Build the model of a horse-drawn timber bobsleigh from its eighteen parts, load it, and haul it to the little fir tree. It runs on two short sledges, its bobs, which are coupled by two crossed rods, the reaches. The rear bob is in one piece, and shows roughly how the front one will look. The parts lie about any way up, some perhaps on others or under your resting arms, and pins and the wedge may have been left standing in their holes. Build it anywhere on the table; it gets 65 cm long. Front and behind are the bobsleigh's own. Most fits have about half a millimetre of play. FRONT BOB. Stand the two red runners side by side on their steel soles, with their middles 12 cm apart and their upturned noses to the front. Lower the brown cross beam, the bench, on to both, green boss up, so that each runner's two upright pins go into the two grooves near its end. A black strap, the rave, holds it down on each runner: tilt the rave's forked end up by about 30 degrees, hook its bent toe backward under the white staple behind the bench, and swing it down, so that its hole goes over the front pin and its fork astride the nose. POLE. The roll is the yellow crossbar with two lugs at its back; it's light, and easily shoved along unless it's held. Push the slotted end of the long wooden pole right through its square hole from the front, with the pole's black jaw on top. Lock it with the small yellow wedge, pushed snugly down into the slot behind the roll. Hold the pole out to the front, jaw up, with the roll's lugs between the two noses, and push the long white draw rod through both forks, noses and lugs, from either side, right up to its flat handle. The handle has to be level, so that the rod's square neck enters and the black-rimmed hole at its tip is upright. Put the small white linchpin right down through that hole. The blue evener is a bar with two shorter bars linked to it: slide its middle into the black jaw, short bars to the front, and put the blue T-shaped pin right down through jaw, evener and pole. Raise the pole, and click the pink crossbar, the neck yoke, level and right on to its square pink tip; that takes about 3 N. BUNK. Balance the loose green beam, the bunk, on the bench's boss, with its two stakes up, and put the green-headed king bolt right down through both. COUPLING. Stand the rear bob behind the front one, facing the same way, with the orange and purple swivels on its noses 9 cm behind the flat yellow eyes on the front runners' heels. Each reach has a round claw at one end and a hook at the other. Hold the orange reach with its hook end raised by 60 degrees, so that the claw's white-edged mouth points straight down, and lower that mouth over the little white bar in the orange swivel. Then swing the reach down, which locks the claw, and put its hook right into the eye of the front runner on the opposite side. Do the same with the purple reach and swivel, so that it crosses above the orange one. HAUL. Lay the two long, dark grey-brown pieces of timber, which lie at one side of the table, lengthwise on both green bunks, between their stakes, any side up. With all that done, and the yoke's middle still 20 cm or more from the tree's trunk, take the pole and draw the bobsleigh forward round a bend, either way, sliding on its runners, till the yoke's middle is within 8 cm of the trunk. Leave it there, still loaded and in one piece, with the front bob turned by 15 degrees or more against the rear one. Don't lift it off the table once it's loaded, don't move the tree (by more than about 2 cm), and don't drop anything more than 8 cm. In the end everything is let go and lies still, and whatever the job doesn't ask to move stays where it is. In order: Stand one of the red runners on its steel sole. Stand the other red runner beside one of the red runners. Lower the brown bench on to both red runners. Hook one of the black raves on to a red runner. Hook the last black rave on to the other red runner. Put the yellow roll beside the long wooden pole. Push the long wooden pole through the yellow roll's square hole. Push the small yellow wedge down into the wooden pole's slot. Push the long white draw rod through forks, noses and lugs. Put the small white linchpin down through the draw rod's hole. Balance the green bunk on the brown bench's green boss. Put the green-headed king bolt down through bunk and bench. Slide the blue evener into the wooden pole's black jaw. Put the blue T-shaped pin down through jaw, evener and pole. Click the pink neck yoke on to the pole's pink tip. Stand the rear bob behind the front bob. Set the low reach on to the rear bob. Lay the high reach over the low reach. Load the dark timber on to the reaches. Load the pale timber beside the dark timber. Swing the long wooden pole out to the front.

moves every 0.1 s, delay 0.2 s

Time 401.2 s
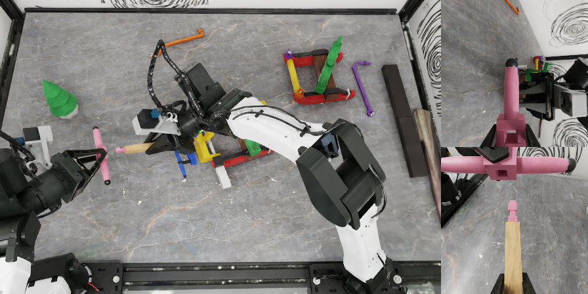C569 R462684321418547469466503594014 L443670313555545570548414519024

L504504506
L503503505
L502504505501500499490
L501503505
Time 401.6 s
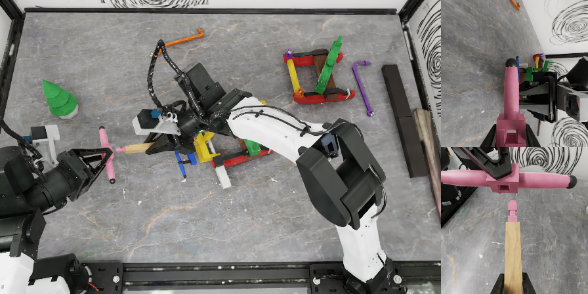C569 R462684321418547469466503594014 L445672314556546569547414519024

L500502504
L500501504
L500501503
L500501503
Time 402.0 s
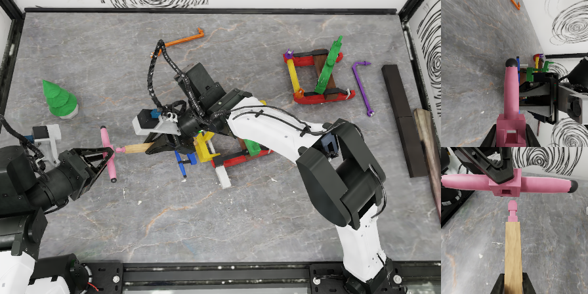C569 R462684321418547469466502594014 L446672314556545569546413519024

L500501502
hold
hold
hold
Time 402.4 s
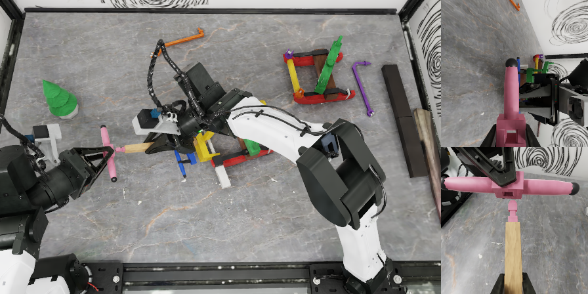C569 R462684322418547469466502594014 L445672315556545569546413519024

hold
hold
L501500500500499500490
L501499500
L500499500501498500490
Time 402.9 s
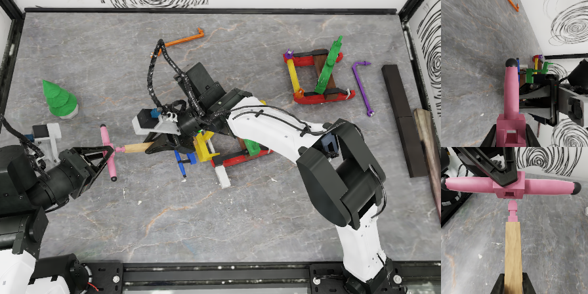C569 R462684322418547469466502594014 L445672315556544570546413518024

L498498500502498500490
L498499500502497500490
L499500500
hold
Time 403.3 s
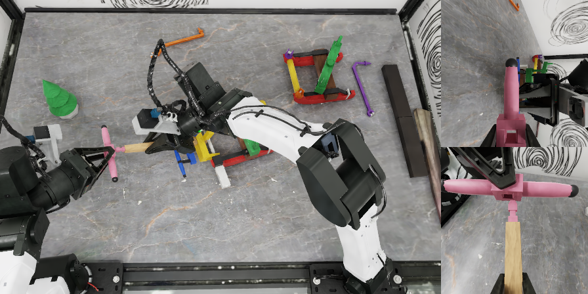C569 R462684322418547469466502594014 L446673315556544570545413519024

hold
hold
hold
hold
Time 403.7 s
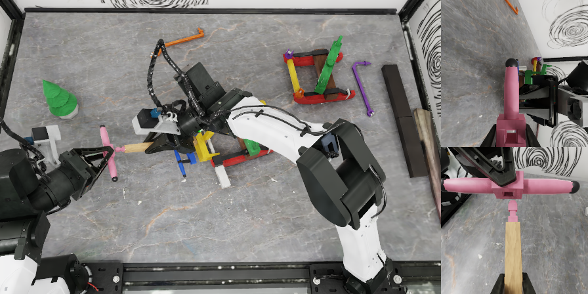C569 R462684322418547469466502594014 L445672315555543572545412519024

hold
hold
L500500500
L500501500500499500490
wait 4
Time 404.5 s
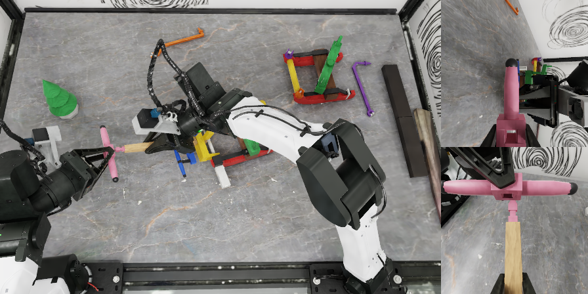C569 R462684322418547469466502594014 L446673315555543572545412519024

L500500502
L501500503
L502500503500499500490
L502500503
L501501503
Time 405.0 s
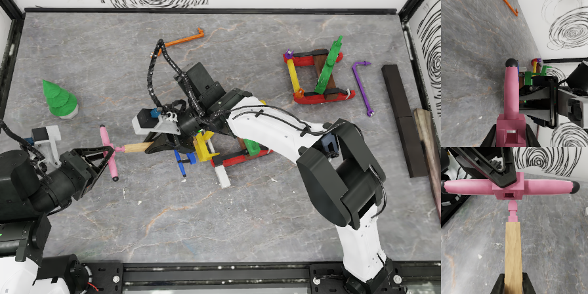C569 R462684322417547469466502594014 L446672315554543572545412518024

L501501504499498499490
L501501503
L501502502
L499502501
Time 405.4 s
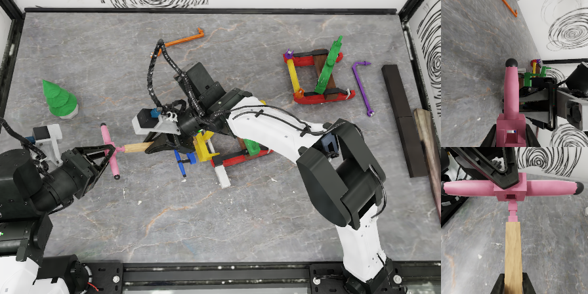C569 R462684322417547469466502594014 L446672316554542573544412519024

L499502501
hold
hold
hold
L499500501
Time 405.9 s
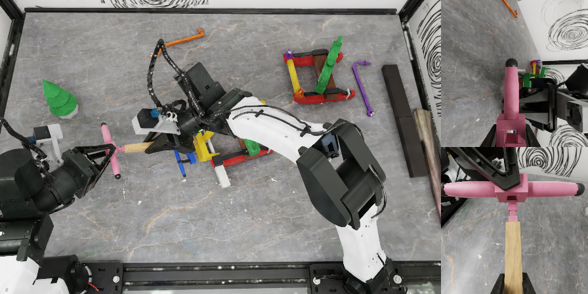C569 R462684322417547469466502594014 L446672316553543573544412519024

hold
hold
hold
hold
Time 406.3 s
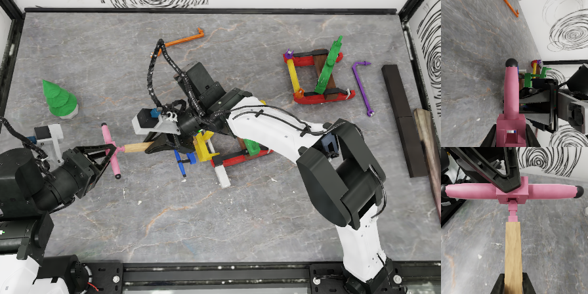C569 R462684322417547469466502594014 L446673316553543573544412520024

L501499501
L503500501
L504500501
L503501502
L503502502501499500490
L504502502
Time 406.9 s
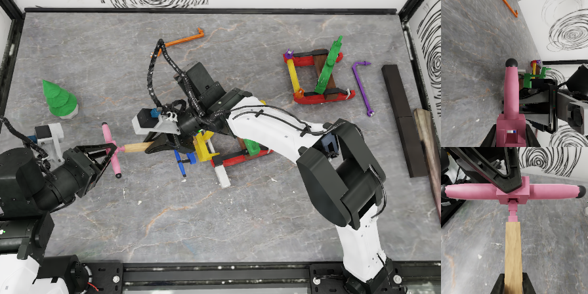C569 R462684322417547469466502594014 L447672317553543573544412520024

L506502502
L506501503
L507501503
L507501504
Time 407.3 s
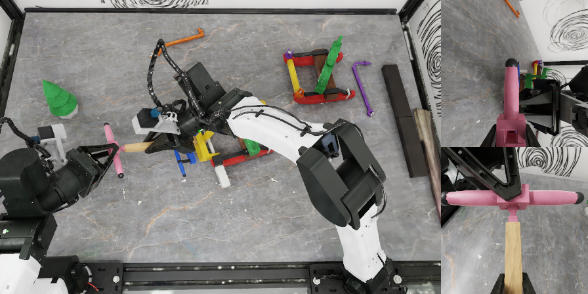C569 R462684322417547469466502594014 L448674317553543573544412520024

L507501504
L508502503
L509502502
L509502502
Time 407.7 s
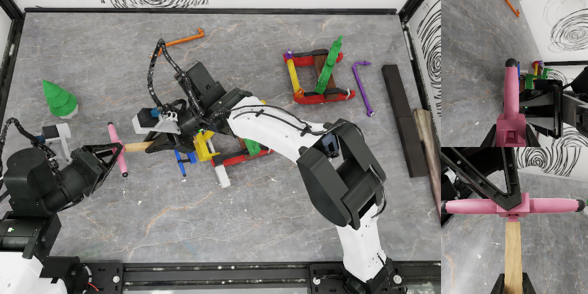C569 R462684322417547469466502594014 L449675318552543573544413520024

L507502501
L505500500
R499500498 L505500499
R499500497 L505500499
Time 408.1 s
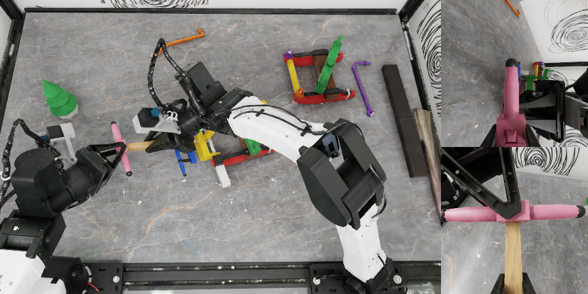C569 R462684322417548470467502594014 L451676319551543574544413520024

R499500497 L505499499
R499500497 L505499499
R499500497 L504499499
R499500497 L504499499
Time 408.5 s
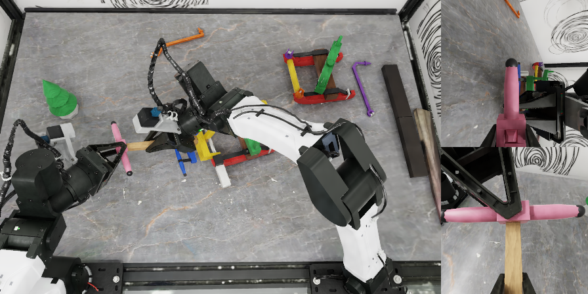C569 R462684323417548470467502594014 L451676319551543575544413520024

R499500497 L504499499
R499500498 L504499499
R499500498 L504499499
R499500498 L504499498
R499500498 L504499499500502499514
R499500498 L504499499500502499512
R499500498 L504499499500502499509
